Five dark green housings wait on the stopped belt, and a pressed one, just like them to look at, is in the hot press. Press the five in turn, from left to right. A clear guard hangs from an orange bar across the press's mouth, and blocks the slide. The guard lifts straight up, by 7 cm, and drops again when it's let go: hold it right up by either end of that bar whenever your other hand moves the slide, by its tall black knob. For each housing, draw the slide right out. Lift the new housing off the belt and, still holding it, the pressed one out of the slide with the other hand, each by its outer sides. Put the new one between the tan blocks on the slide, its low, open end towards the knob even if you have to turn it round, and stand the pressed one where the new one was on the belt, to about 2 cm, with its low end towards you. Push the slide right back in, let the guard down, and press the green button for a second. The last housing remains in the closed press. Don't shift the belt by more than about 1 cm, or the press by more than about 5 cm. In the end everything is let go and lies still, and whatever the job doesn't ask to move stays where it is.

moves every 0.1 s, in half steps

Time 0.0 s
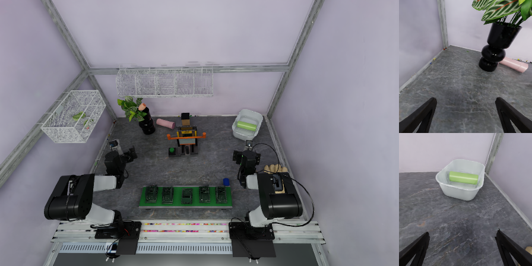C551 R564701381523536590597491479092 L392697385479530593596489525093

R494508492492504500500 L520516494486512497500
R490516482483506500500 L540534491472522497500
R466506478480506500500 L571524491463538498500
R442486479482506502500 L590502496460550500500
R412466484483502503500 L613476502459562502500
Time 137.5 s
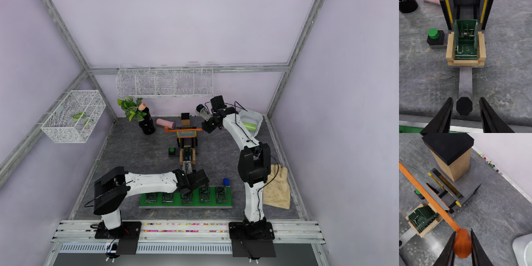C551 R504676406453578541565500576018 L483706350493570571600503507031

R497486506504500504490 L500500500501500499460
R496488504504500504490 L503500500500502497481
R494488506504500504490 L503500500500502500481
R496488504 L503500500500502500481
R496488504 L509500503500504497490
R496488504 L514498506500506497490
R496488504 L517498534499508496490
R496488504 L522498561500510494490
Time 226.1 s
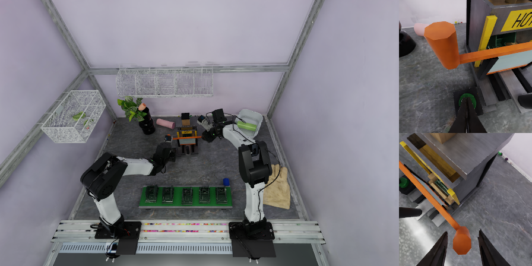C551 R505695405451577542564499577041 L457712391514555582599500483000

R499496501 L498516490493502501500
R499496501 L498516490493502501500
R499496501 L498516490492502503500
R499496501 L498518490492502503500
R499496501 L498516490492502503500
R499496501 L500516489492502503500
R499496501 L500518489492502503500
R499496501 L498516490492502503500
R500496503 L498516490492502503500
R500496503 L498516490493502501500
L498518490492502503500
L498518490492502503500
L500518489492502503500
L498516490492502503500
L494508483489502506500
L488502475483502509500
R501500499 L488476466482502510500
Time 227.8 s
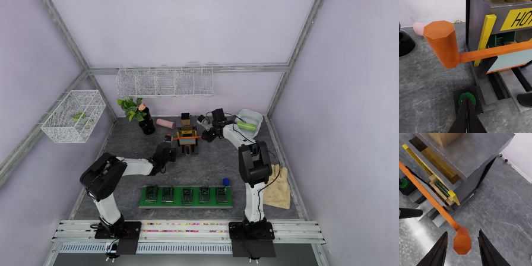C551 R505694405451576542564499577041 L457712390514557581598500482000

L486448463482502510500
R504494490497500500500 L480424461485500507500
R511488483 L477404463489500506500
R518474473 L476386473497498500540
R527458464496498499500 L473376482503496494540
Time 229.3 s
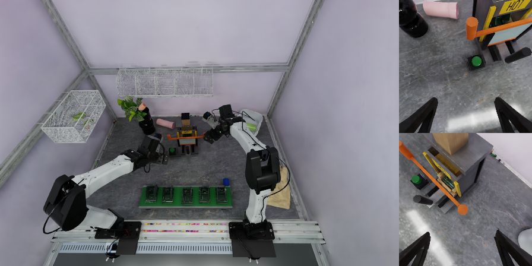C551 R512683399451577541565501576090 L445695372512578561598502479090

R507480487 L497422531525492491500
R507482490 L497422531525492491500
R506490491 L499430530524494493500
R503502494 L496452524518494496500
R501510496 L496478516510496498500
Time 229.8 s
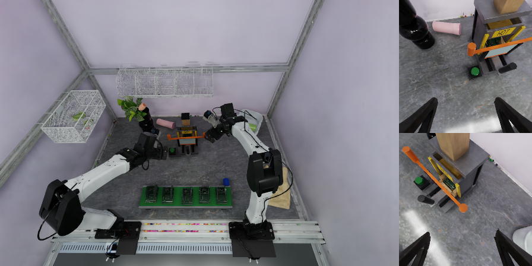C551 R513679398450575543564498577090 L445686375514571569598500481090

R500512497 L497496509
R500510497
R500508500
R499504501
hold
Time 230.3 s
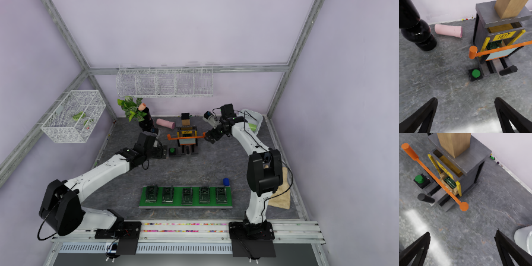C551 R513680398450576542564499577090 L445686376513570570598500482090

L501504499
L501504499
hold
hold
hold
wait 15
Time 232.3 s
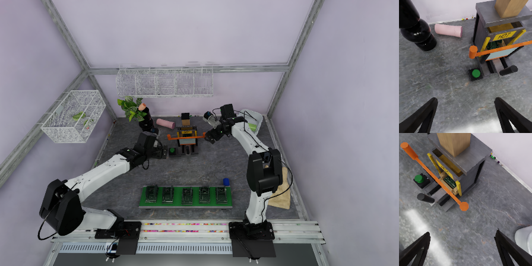C551 R513681398450576542564499577090 L445686376513570570598500482090

hold
hold
hold
hold
hold
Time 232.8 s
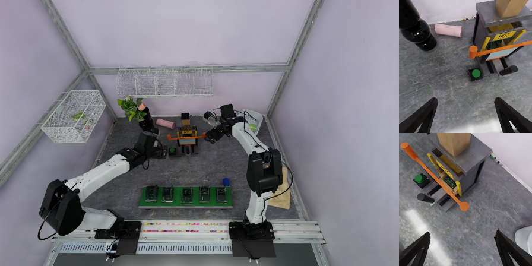C551 R513681398450576542564499577090 L445686376513570570598500482090

done
